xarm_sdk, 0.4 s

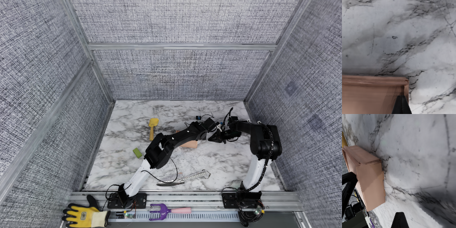R 352 -193 29, 5 78 -62, -7 -61 -79, 0. L 378 -100 54, 51 -6 -86, -8 -100 2, 0. Camera -124 72 881, 64 0 -77, 0 -100 0
right.set_servo_cartesian([352.1, -192.5, 28.9, -128.2, 1.4, -5.0])
right.set_gripper_position(0)
left.set_servo_cartesian([378.3, -100.1, 53.6, 178.8, -30.8, -4.2])
left.set_gripper_position(0)

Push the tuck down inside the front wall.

right.set_servo_cartesian([352.1, -192.4, 28.9, -128.2, 1.4, -5.0])
left.set_servo_cartesian([379.2, -92.6, 67.0, 179.3, -28.6, -5.3])
left.set_gripper_position(2)
